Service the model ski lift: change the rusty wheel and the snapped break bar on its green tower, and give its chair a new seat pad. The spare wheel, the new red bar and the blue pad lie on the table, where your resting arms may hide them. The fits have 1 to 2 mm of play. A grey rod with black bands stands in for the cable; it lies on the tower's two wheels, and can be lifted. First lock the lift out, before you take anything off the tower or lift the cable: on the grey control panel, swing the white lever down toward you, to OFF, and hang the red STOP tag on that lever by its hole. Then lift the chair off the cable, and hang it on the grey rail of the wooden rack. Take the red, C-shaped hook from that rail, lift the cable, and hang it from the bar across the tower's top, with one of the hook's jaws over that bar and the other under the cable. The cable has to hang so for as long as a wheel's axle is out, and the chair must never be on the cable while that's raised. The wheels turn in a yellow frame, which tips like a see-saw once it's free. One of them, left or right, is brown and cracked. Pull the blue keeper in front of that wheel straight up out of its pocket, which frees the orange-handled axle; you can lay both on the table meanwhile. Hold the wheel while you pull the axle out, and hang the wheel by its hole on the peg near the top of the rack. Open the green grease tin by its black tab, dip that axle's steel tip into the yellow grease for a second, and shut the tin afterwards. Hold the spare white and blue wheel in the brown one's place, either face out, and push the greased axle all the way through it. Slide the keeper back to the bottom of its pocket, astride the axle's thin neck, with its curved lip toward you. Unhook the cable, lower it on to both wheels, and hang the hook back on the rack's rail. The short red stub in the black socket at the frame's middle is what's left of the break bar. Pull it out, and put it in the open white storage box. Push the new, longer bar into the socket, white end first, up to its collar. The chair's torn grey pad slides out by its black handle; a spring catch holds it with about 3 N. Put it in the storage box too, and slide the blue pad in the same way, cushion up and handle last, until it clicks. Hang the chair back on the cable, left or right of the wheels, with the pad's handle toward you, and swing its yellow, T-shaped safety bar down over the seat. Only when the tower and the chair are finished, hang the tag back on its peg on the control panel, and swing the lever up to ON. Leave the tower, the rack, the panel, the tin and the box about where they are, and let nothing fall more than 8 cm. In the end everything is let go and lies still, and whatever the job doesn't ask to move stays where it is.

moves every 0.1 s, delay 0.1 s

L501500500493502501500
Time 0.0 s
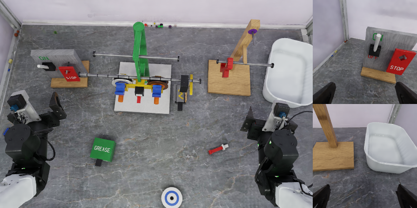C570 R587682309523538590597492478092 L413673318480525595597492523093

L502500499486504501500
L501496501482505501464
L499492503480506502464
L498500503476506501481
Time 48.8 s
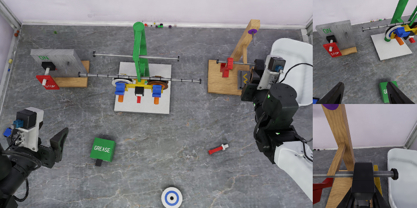C570 R577665335509534593599500490022 L437653291524554581596501471066

hold
R500501499499499500529
R500501499499499500529
R500501499499499500521
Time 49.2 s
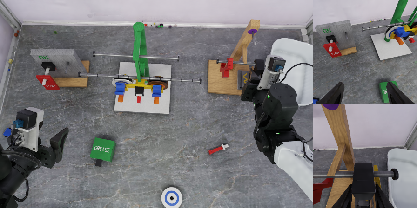C570 R577666336509534593600500490049 L437653291524554581596501471066

hold
hold
hold
R502492489502502500500
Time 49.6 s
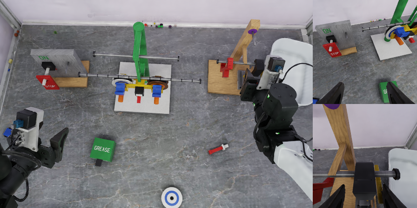C570 R577666336508535593600501491050 L437653291524554581596501471066

R504483479504503500500
R506479468506504499500
R505471463510505500500
R495479473513504498500
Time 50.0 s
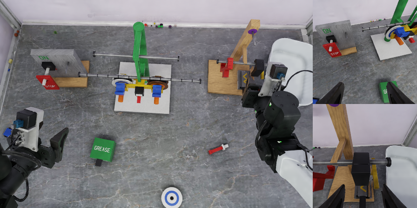C570 R577663328510532594599500489050 L437653291524554581596501471066

R486491485515503497500
R477499497517503497494
R473502502519503497494
R471502503520503499500
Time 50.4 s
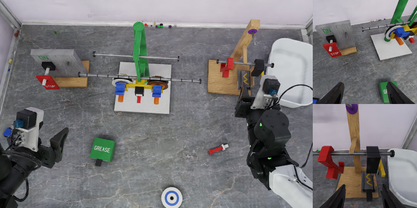C570 R569666324510522597600498490045 L437653291524554581596501471066

R472498503521504500500
R471499507518503501500
R469502511515501501500
R484498520510502501500
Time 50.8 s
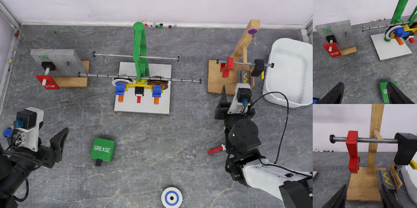C570 R557675326508512599600497493045 L437653291524554581596501471066

R498491527507503500500
R508485530506503501500
R510488529505503500500
R507496526
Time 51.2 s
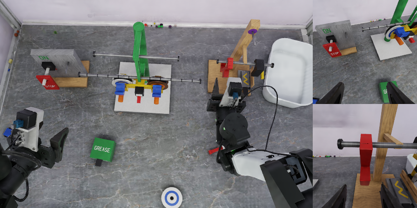C570 R557673335510505599600499490045 L437653291524554581596501471066

R504499523501501499500
R502499516
R502500509
R498505500498499500500
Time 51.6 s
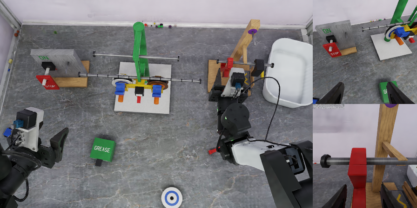C570 R557671340510503599599500490045 L437653291524554581596501471066

R493507495498498501500
R494507495
R497507496
R497505497
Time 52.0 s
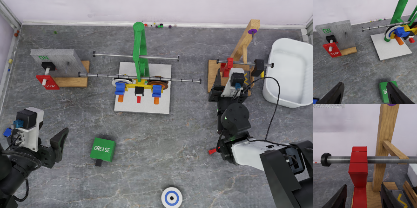C570 R557672339510504599600500490045 L437653291524554581596501471066

R498504498
R498504498
R498504498
R498504498
R498504498
R498504498
R499503499
R499502499
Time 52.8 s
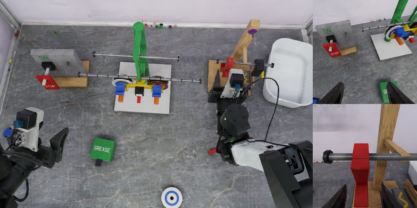C570 R556673339509504599600500491045 L437653291524554581596501471066

hold
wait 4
R501501500500501500463 L487502502502493500500
R500501500500500500463 L474503505505487501500
R500484502501501500482 L459502504508480500500
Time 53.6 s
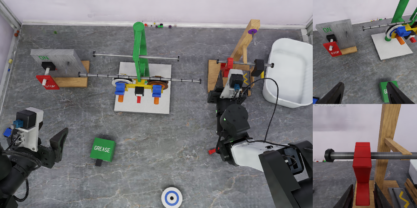C570 R556673339509504600600500491014 L434655291521554581597500474066

R500466503503501501495 L451495503511476501500
R504463496503503501495 L452492501512476501500
R507461489504504501495 L455493501511478501500
R507469476505505502490 L465496501508483501500
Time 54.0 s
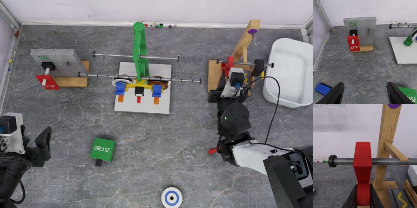C570 R556667338509504599600501491014 L420657291502548588600501497066

R507483464504505502490 L473496501506486501500
R504491457503506502490 L485495502505492501500
R504486456505507503490 L491493502504495502500
R490484456506507504490 L498488503504499501500
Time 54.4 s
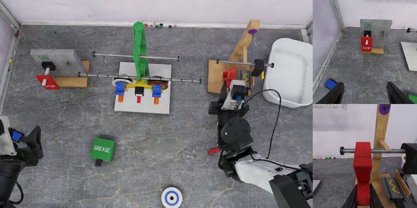C570 R555670325511508599599499489014 L415658290494546589600500507066

R477486455507507505490 L504483504504501501500
R464496455504506503490 L504484504504501501500
R462504456502507502490 L503484504504501501500
R461506460501508501490 L501484503504500501500
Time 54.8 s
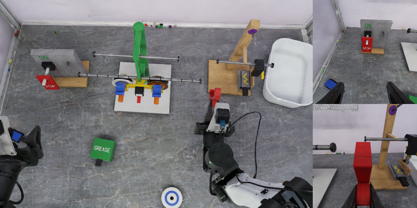C570 R540670310508506599600499492014 L415657291494546589600500506066

R460507462500509500490 L501484503504500501500
R457503465500508500490 L501484503504500501500
R455499466501508501490 L501484503504500501500
R453501468500507499490 L501484503504500501500
